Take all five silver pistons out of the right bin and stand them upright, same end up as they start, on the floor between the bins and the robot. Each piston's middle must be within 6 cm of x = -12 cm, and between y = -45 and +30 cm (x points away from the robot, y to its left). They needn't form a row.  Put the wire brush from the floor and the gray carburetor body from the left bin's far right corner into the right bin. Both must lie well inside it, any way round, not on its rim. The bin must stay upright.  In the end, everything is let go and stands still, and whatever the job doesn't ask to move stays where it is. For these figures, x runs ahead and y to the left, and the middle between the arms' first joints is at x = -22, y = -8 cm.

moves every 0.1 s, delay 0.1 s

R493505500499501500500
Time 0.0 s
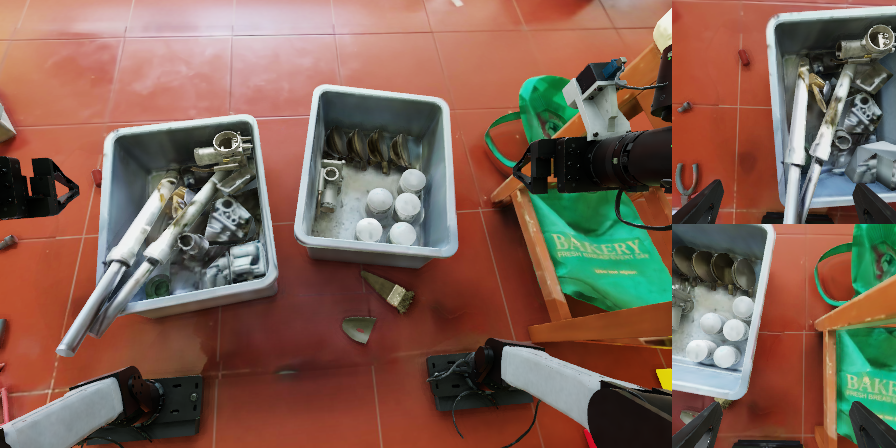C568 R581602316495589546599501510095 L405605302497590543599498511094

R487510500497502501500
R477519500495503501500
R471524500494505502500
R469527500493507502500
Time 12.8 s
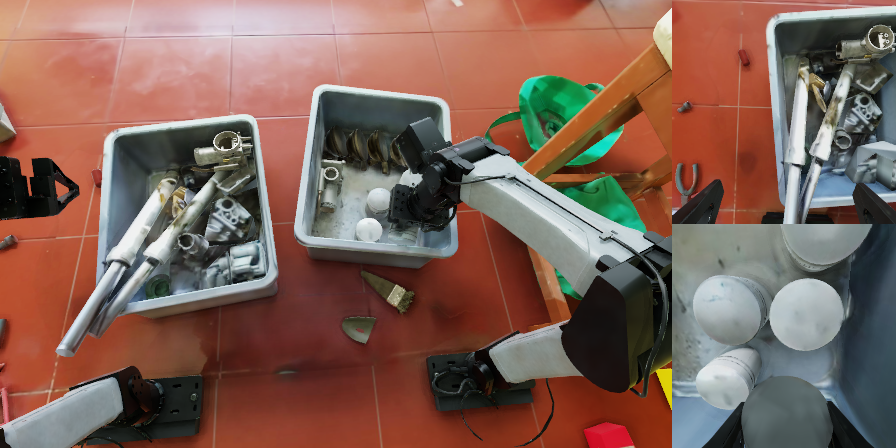C568 R542653318491599511599510486056 L405605302497590543599498511094

R495435497507498504490
R487430488506492504490
R481434478504486502490
R474456467500481500490
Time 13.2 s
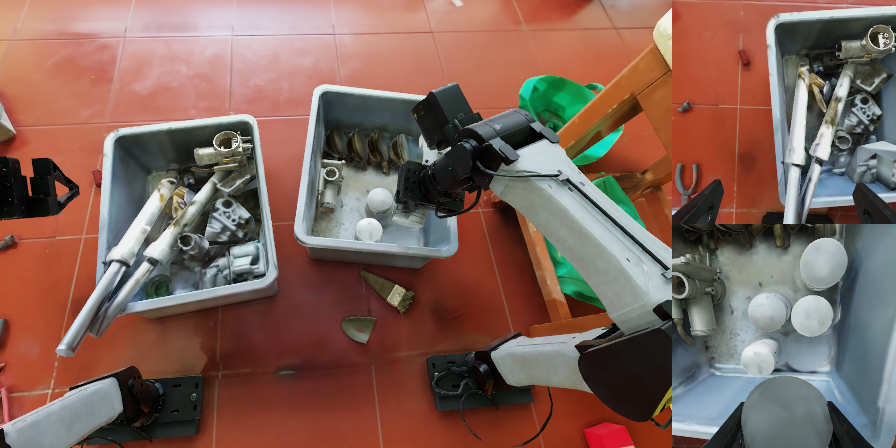C568 R538632318485597521598517493056 L405605302497590543599498511094

R471476463497478498490
R471496462495477496490
R470504465495476496490
R468510468496477496490
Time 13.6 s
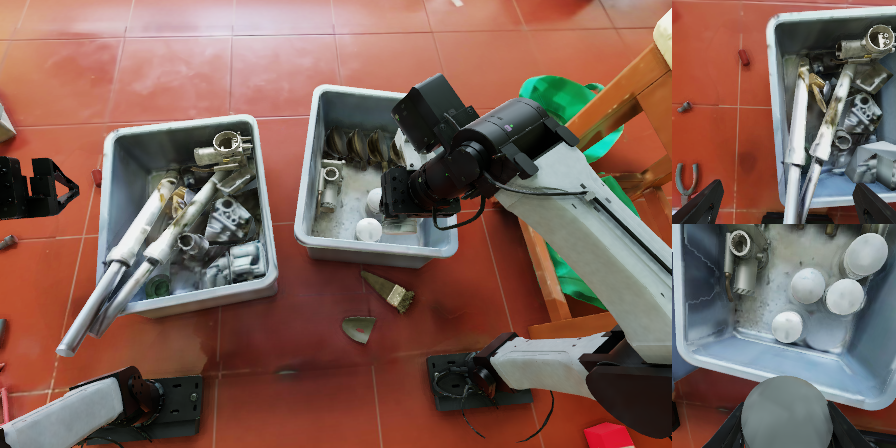C568 R529625306482597515597515517056 L405605302497590543599498511094

R467514471496477497490
R467519473496477496490
R467523475496478495490
R467525474497478495490
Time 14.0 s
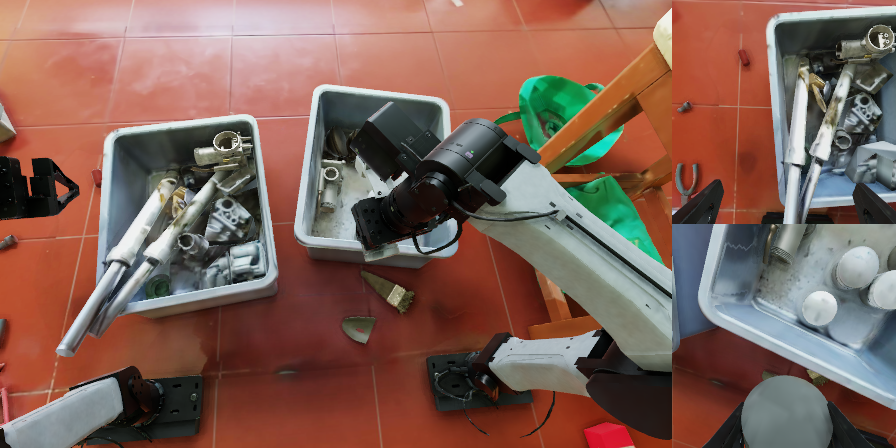C568 R518628296483598507590513542056 L405605302497590543599498511094

R466526474497478495490
R466526475498478495490
R466527475498478495490
R466527475498478495490
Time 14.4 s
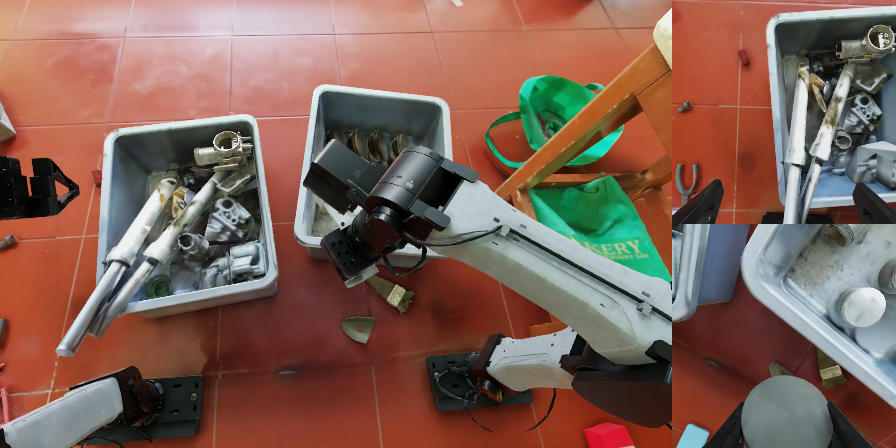C568 R509633288486599502580510560056 L405605302497590543599498511094

R465525475499477496490
R464522476500477496490
R463520476500477497490
R464520476501477497490
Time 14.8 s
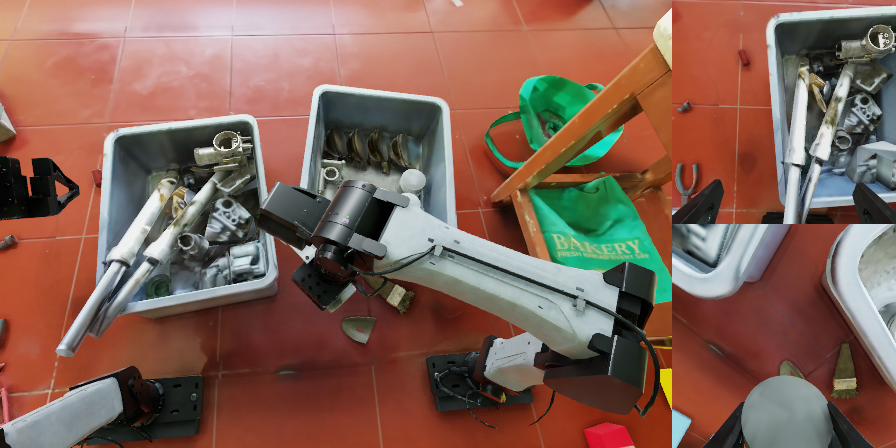C568 R499639279491600497563508577056 L405605302497590543599498511094

R466522475501477496490
R467523474501477495490
R467524475502477495490
R468526476502477495490
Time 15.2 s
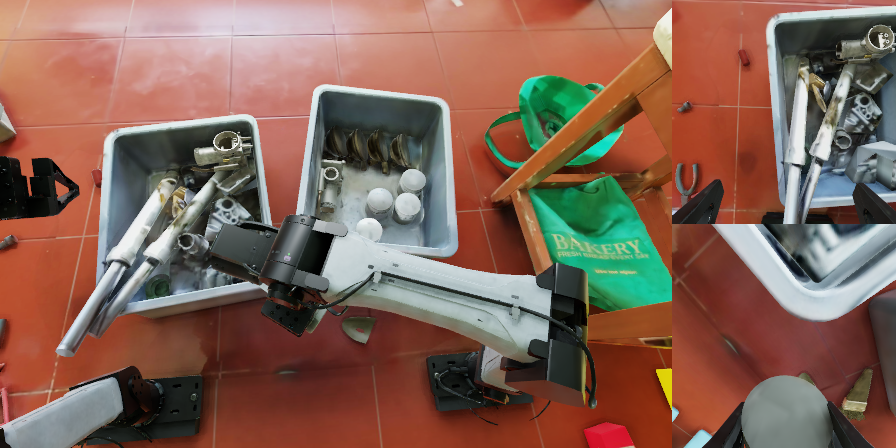C568 R488645270494600495543507590056 L405605302497590543599498511094

R469527476502478495490
R471531477503478494490
R473534478503479494490
R478532481503481494490
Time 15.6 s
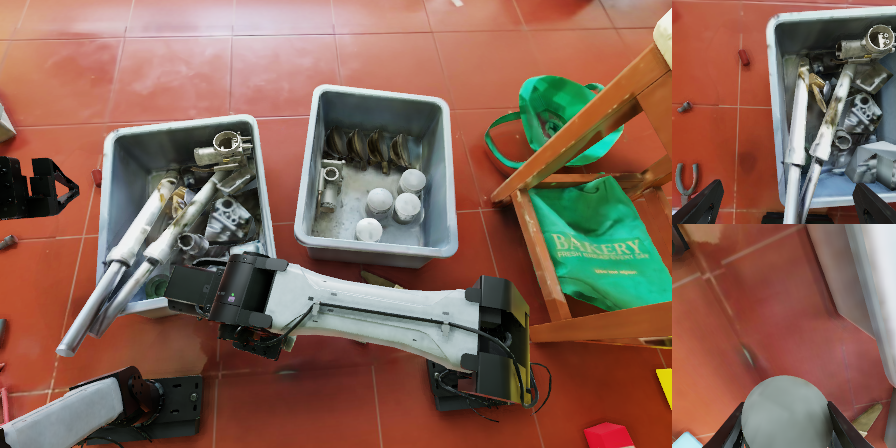C568 R478652262499600496522505597056 L405605302497590543599498511094

R482536484503484495490
R485538488503486495490
R487539490503489496490
R488536491503490496490
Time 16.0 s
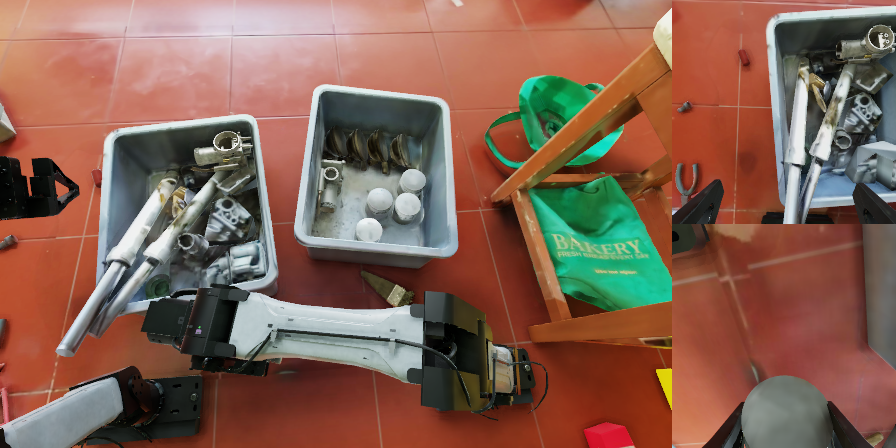C568 R473661257503600497508503600056 L405605302497590543599498511094

R491526494503493497490
R494523497502495498490
R497522499502497498490
R499523499502498498490
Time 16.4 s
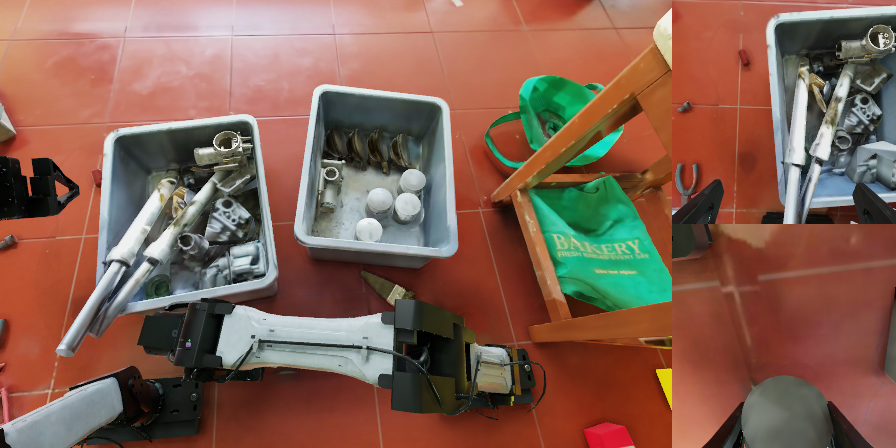C568 R470665256503600498503502600056 L405605302497590543599498511094

R502526499502499496490
R505528498501499495490
R506529498501499494490
R507528498501499494490
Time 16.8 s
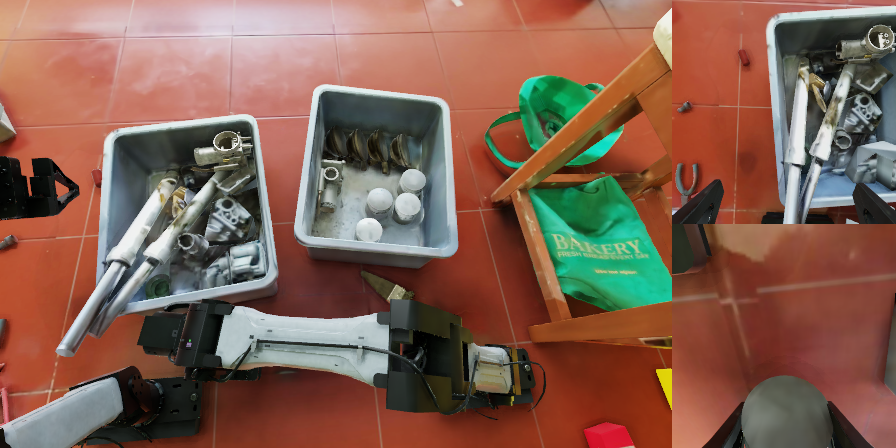C568 R469668256502600498502502600056 L405605302497590543599498511094

R506527498501499495490
R507524498501499495490
R507521498501499495490
R507519498501499495490
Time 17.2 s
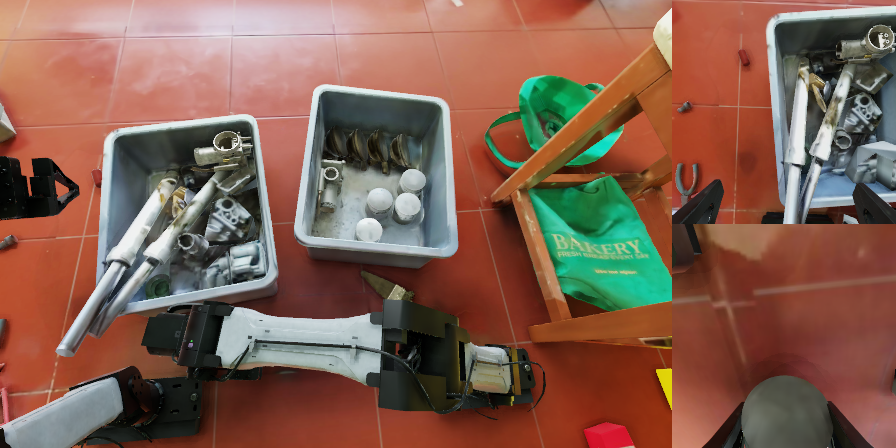C568 R469670256502600498502502600056 L405605302497590543599498511094

R507519498501499495490
R508519498501499494490
R508519498501499494490
R508516498501499495490
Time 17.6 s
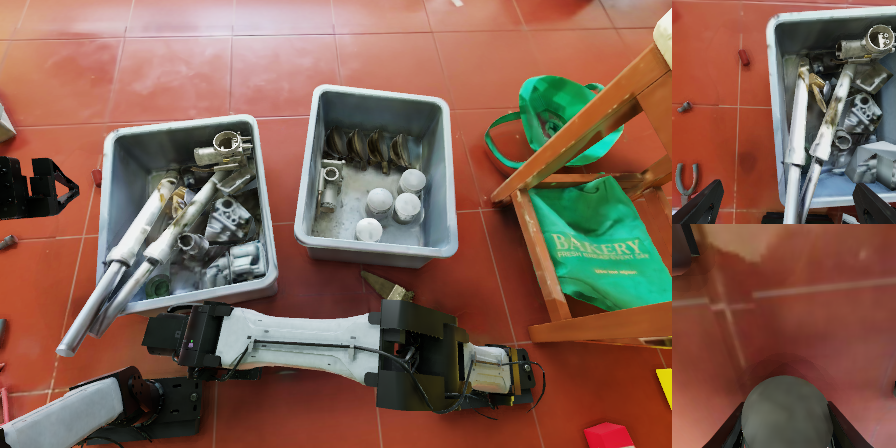C568 R469672256504600498502502600056 L405605302497590543599498511094

R505510498501499497490
R503504499
R503504499
R503504499
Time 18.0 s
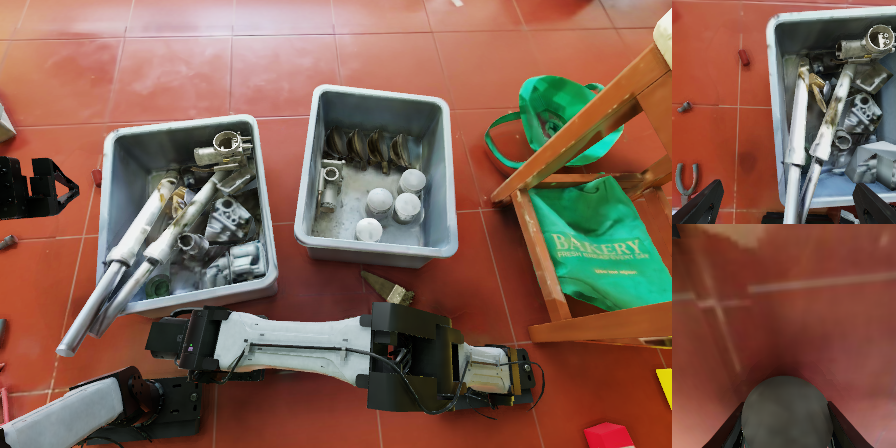C568 R470673256505600499501500600056 L405605302497590543599498511094

R503504499
R503504499
R503504499
R503504499
R503504499
R503504499
R503504499
R503504499500500498526
R503504499500500498526
R503503499500500499523
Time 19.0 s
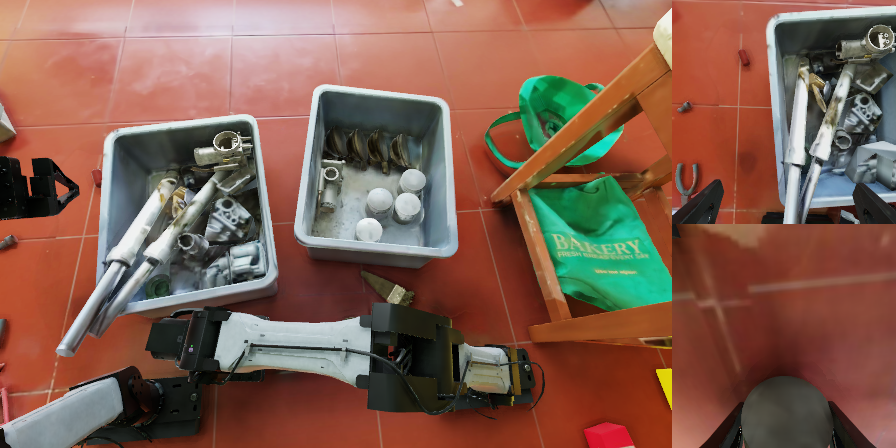C568 R471675255507600500501500600080 L405605302497590543599498511094

hold
R496495500
R495494501
R495494501
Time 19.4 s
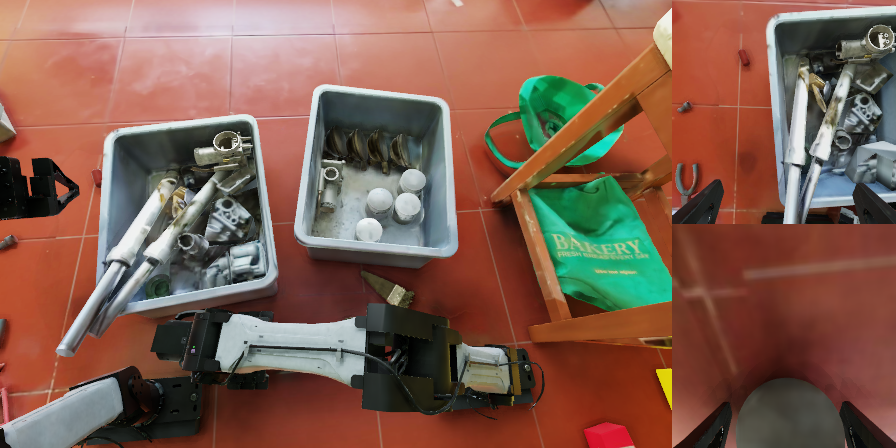C568 R472676255508600499501500600081 L405605302497590543599498511094

R496491501500501510500
R496489501500501517500
R498485501500501523500
R490480502500501529500
R483480502500500533500
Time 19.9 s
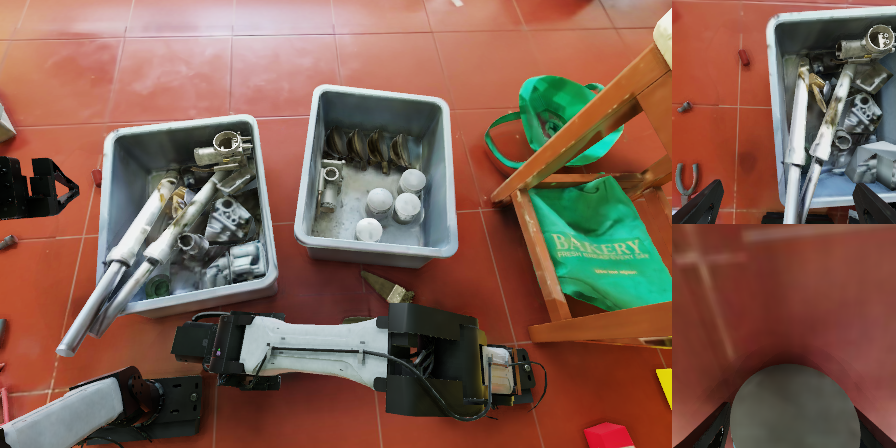C568 R476676255496600500501500600081 L405605302497590543599498511094

R481483502500500533500
R480485501500500533500
R479484502499500534500
R478483503499500534500
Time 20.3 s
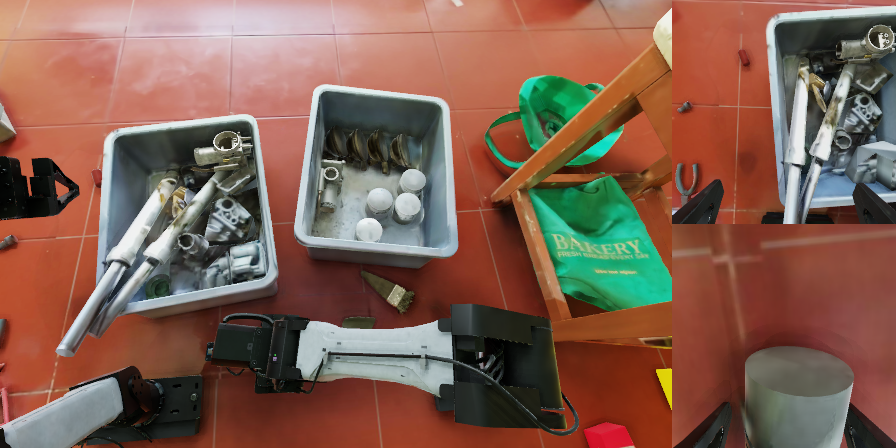C568 R478676254469595501501500600081 L405605302497590543599498511094

R478482503499500535500
R477481503500500536500
R478481503500500536500
R477479503500500537500
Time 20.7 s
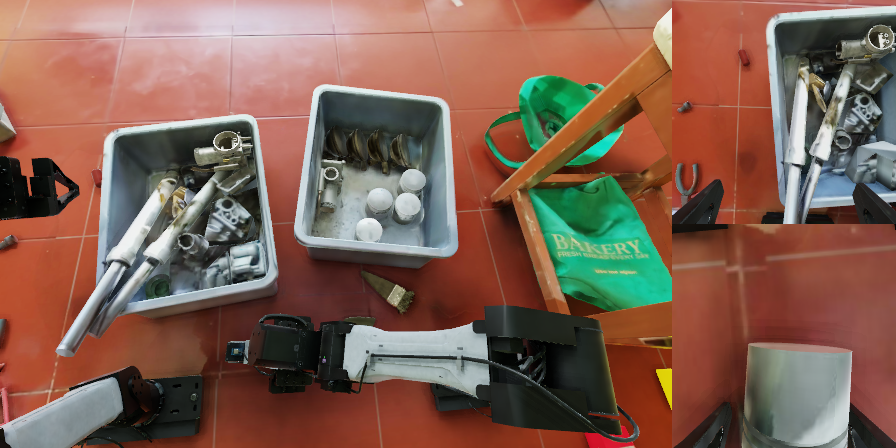C568 R479677254450587500501500600081 L405605302497590543599498511094

R476476504500500538500
R477476504500500538500
R480478504500500537500
R482481503500500536500
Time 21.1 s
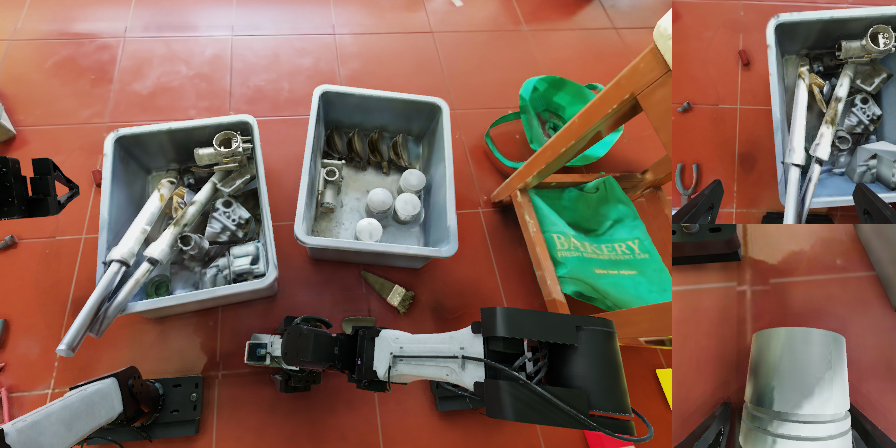C568 R478678254428570500500500600081 L405605302497590543599498511094

R484483503500500535500
R488484503500501528500
R491484504500501519500
R494485504500501511500
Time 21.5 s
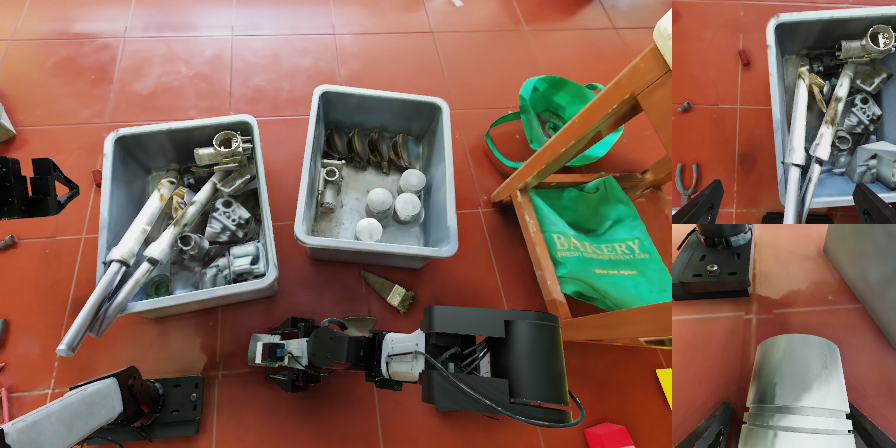C568 R475677254414550500500500600081 L405605302497590543599498511094

R495486504500501508500
R496487504500501507500
R497489503499501506500
R498491503499501505500
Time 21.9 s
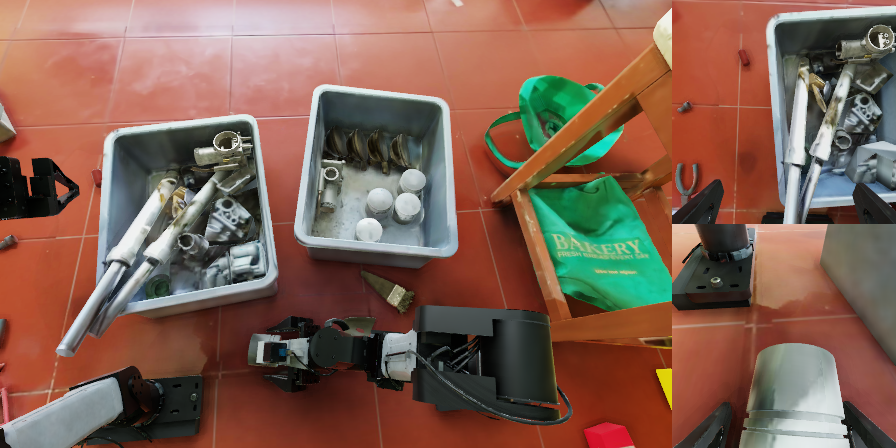C568 R474675254411546501500500600081 L405605302497590543599498511094

R498494501499500503500
R499497500
hold
hold
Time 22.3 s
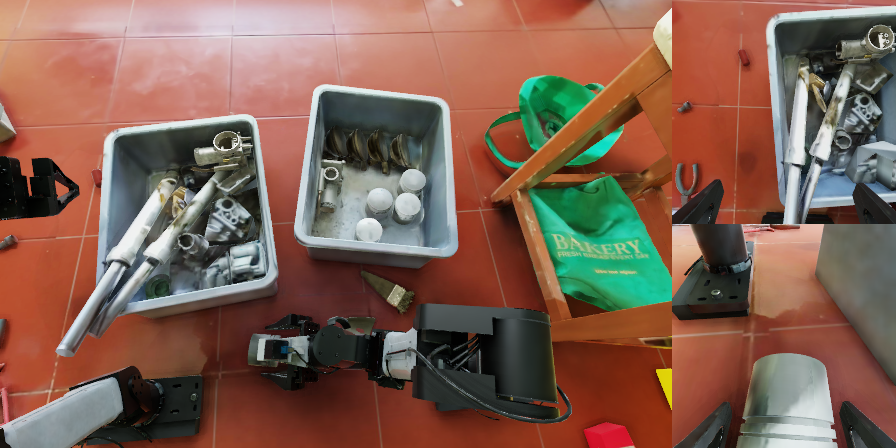C568 R474673255410544501501500600081 L405605302497590543599498511094

hold
hold
hold
R500501500500500499460
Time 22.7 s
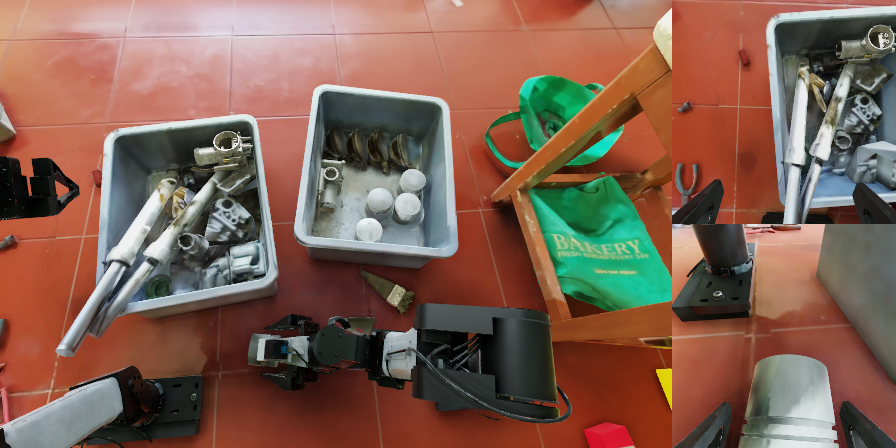C568 R474673255410544500500501600081 L405605302497590543599498511094

R500501500500500499460
R500501500500500500460
R500501500500500499460
R500501500500500499460
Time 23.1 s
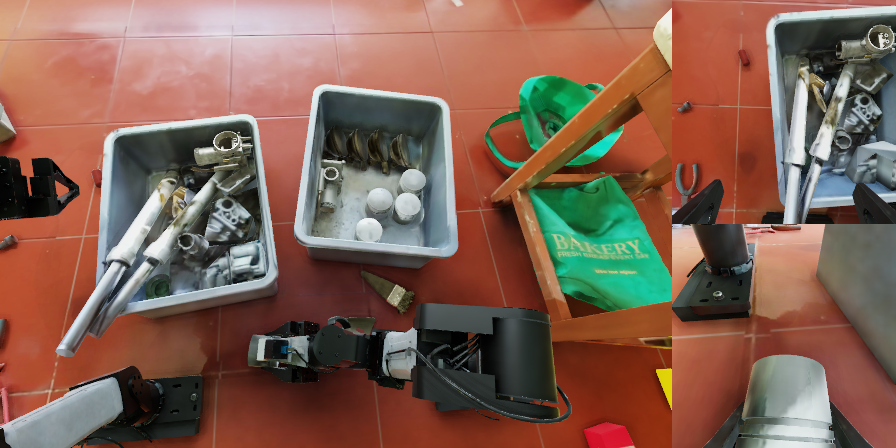C568 R474673255410544500500501600055 L405605302497590543599498511094

R500501500500500500460
R500492500
R500483500
R500469500500500495490
R499456500500500491490
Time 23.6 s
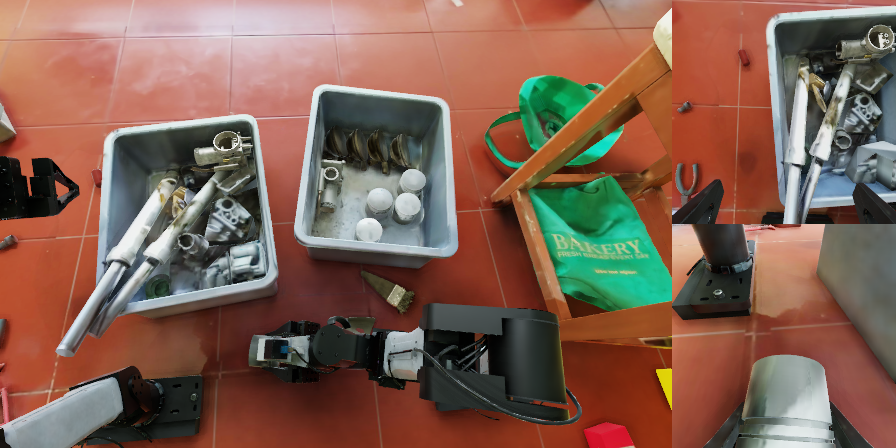C568 R475672255412547500500501600055 L405605302497590543599498511094

R496461501501500494490
R497478501501500495490
R504504500501500493490
R505510500501500494490
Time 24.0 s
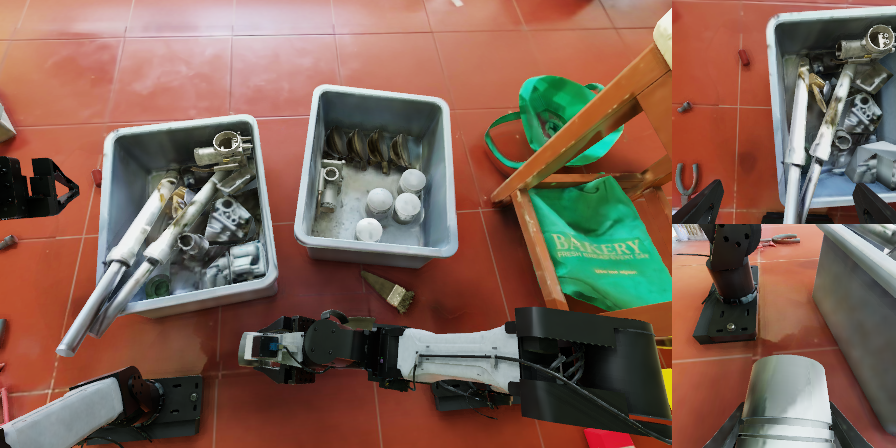C568 R474662255414551499500502600055 L405605302497590543599498511094

hold
R496494501
R495492501502500503490
R495492501502501503490
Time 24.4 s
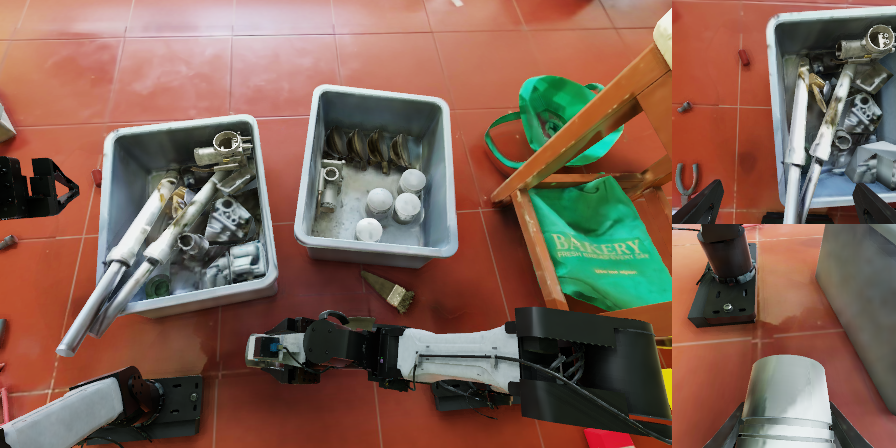C568 R475664255416554500501502600055 L405605302497590543599498511094

R495493502501500503490
R495493502501500503490
R495493501
R496493500
R497495500
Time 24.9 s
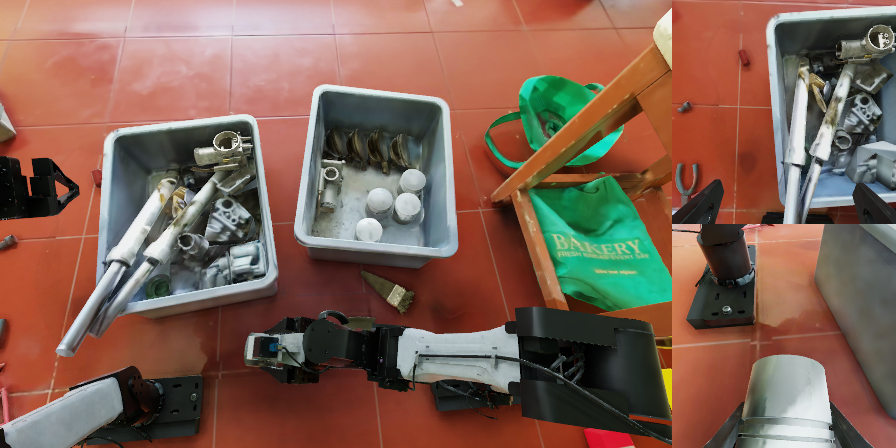C568 R474663255415553500501501600055 L405605302497590543599498511094

R498497500
R499497500
hold
hold
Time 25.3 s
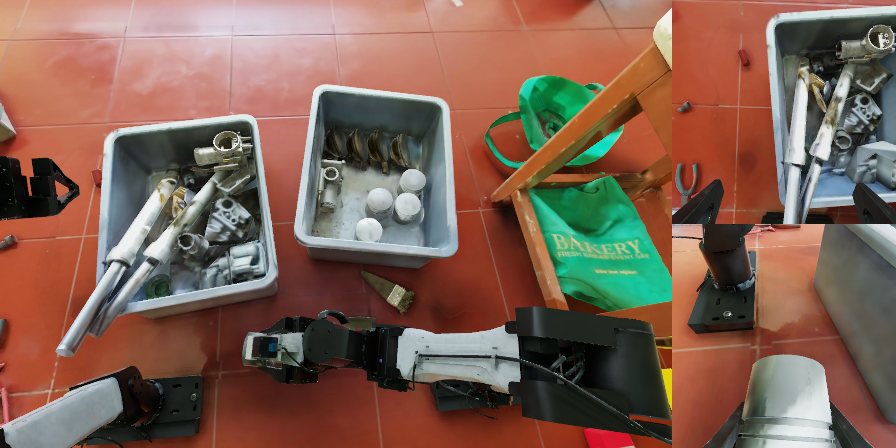C568 R474662255414552500500501600055 L405605302497590543599498511094

hold
R501500500500499498490
R502500500500498496490
R506500499500494489490
R510502499500491483490
R515505498500488478490
R520511495500485474490
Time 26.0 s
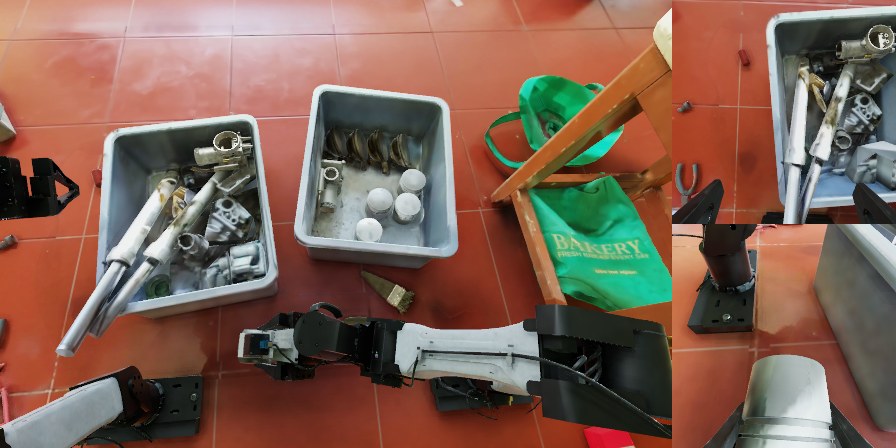C568 R472658257418557498496498600055 L405605302497590543599498511094

R526519493501484470490
R530521491501483469490
R531521491501484469490
R532523491501484468490
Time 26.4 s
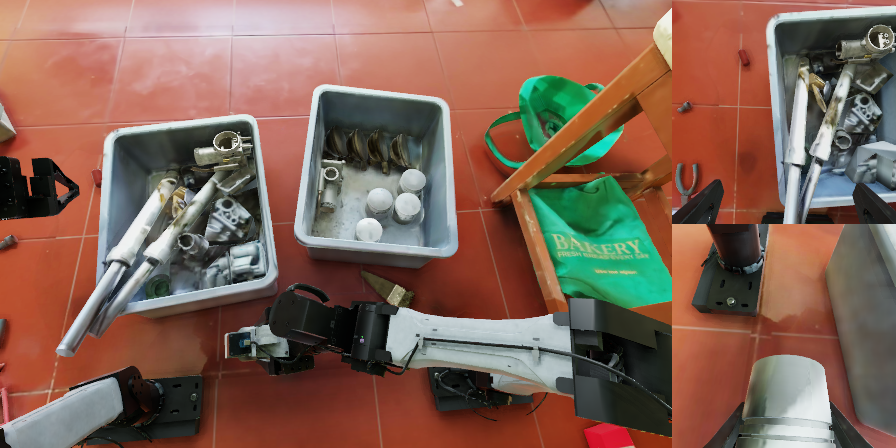C568 R473656257432573492482495598055 L405605302497590543599498511094

R533526491501485467490
R536526492502485467490
R537524492504485467490
R538522494505484466490
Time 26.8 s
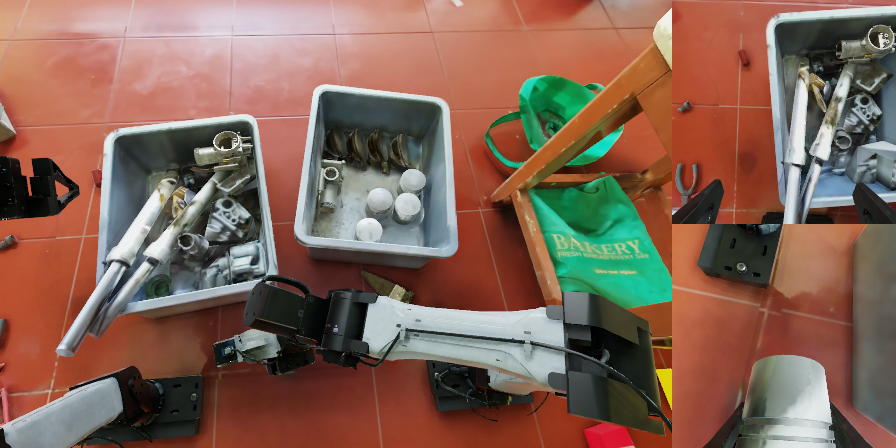C568 R476658257451586488469495595055 L405605302497590543599498511094

R538520496507485467490
R539520495508485467490
R541519494508485467490
R541518495509486467490
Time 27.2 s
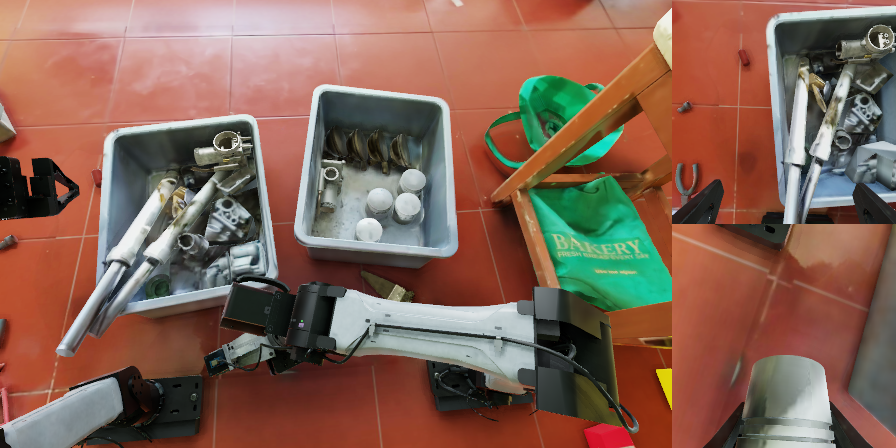C568 R479659258471596492455494589055 L405605302497590543599498511094

R541516497511486468490
R542515498512486467490
R543514499513485467490
R542513501514486467490
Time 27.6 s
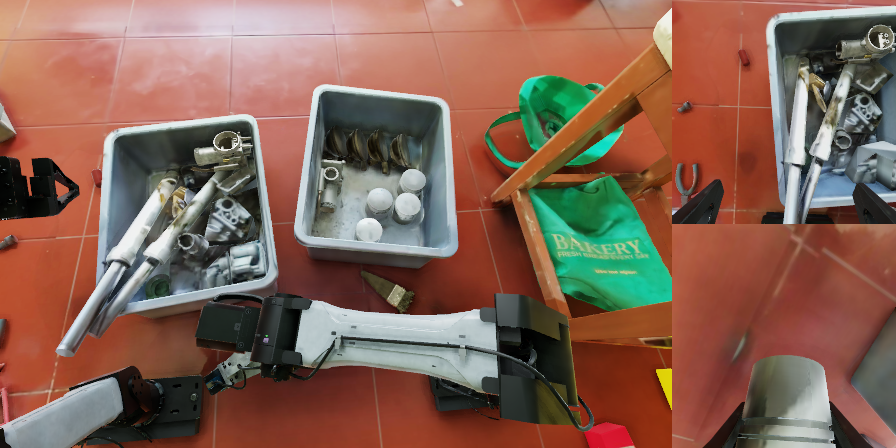C568 R481661258490600503442492581055 L405605302497590543599498511094

R543512502515486468490
R544511503516486468490
R544513504517486468490
R543514506519486469490
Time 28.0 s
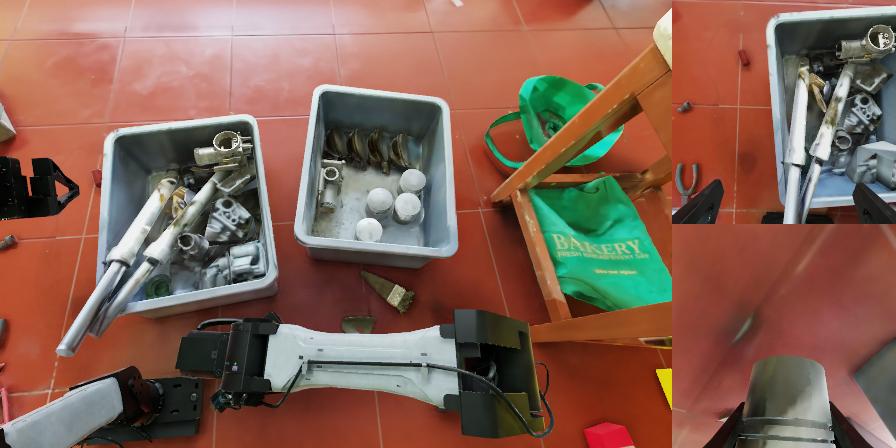C568 R485663257507598517431492572055 L405605302497590543599498511094

R539516507515490473490
R536516507510494478490
R531514507506497482490
R530513506504498484490
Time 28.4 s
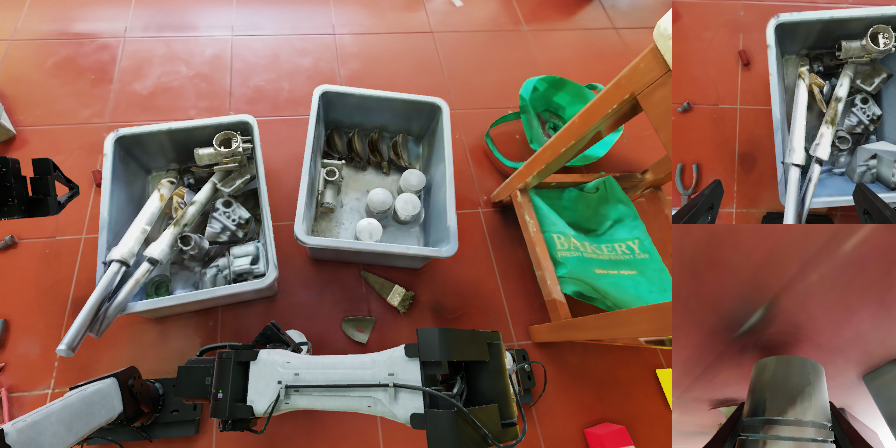C568 R487667258515595528425492566055 L405605302497590543599498511094

R530515504503498484490
R531517503503499483490
R531518503503499483490
R531518503503499484490
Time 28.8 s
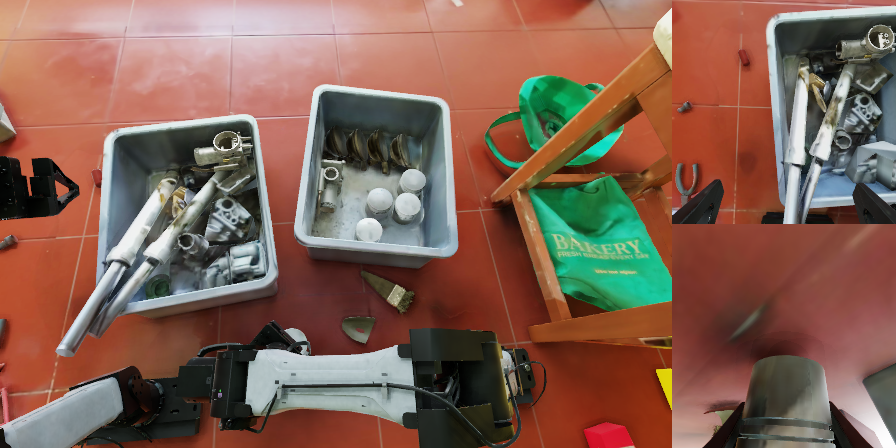C568 R487670258516594530424492565055 L405605302497590543599498511094

R531514502502499484490
R531510502502499485490
R530508502502499485490
R531508502502499485490
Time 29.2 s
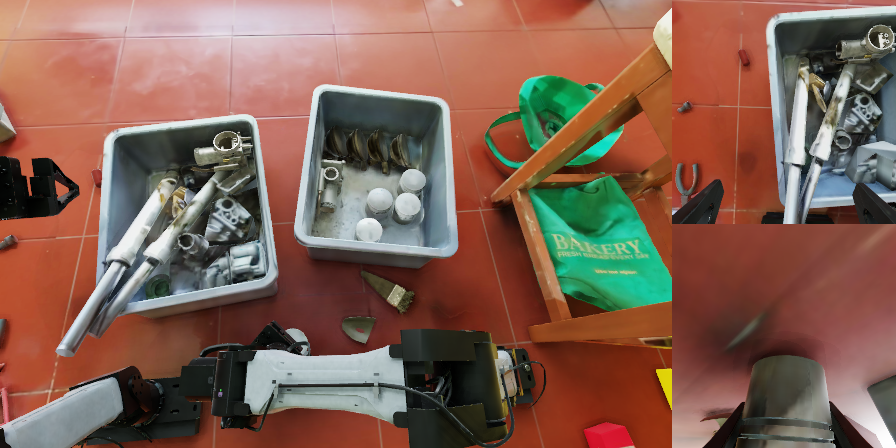C568 R487671258516594530424492565055 L405605302497590543599498511094

R531508502502499484490
R531507502502499484490
R530506501502499485490
R527506500501499486490
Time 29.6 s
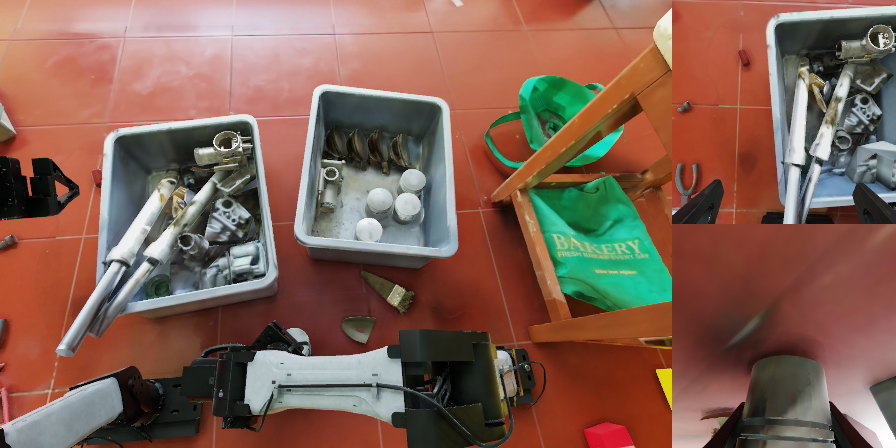C568 R489672259519593532424493564055 L405605302497590543599498511094

R523505499500500489490
R517504499499500491490
R513504498498501494490
R511504498498501495490
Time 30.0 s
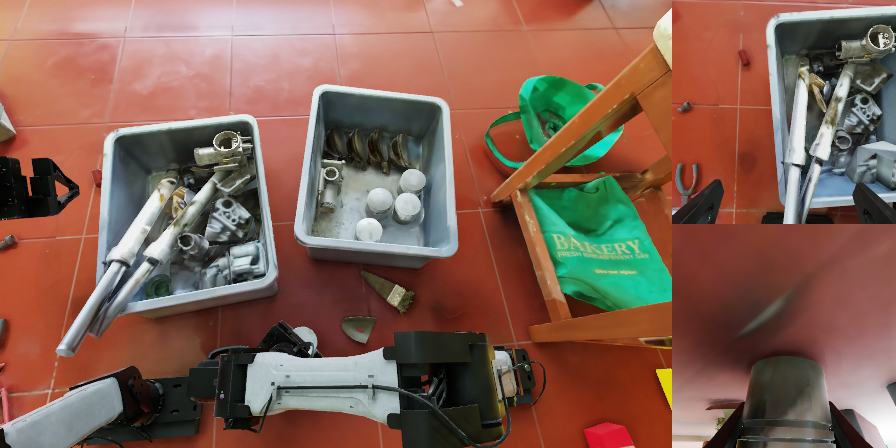C568 R492672259524591534423497563055 L405605302497590543599498511094

R509503498498501496490
R507503498498501497490
R505503497498501497490
R503503497
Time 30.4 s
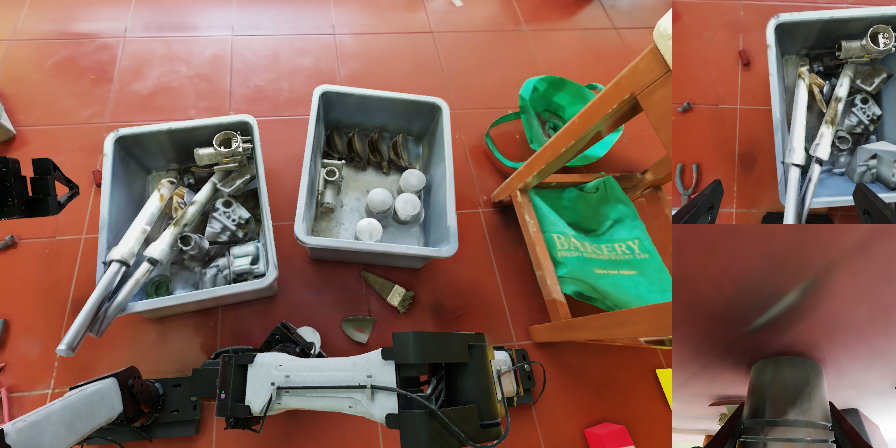C568 R494672259527590534422499563055 L405605302497590543599498511094

R502502498
R500502498
R499502498
R498502498
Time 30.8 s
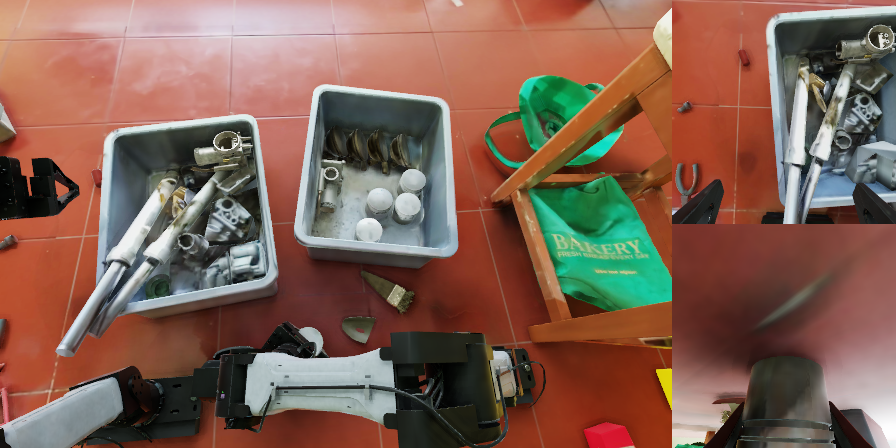C568 R495673259528590534422501563055 L405605302497590543599498511094

R498502498
R498502498
R498502498
R498502498
R498502498
R498502498
R498502498499501501521
R499502498499501501521
R498501498499501501519
R495495502501500503500
